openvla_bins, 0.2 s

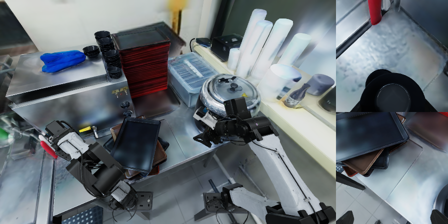R 138 82 632, -62 18 76, 48 -68 55, 86. L -486 192 732, -48 39 79, 37 -72 59, 62. Camera 829, 2 -65 -76

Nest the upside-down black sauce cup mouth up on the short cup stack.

128 128 128 128 128 128 235 129 133 131 126 129 127 134
